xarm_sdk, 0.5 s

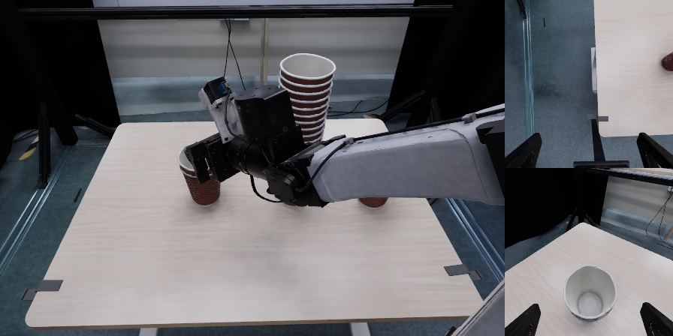R 371 -1 196, 71 59 -37, 64 -77 0, 94. L 275 353 317, 45 0 -89, -2 -100 -1, 95. Camera -84 -76 557, 73 1 -68, 0 -100 -1
right.set_servo_cartesian([371.1, -1.4, 196.3, -179.7, -68.1, 39.4])
right.set_gripper_position(846)
left.set_servo_cartesian([274.6, 353.1, 317.0, -179.4, -26.9, -1.5])
left.set_gripper_position(850)

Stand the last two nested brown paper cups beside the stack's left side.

finish()
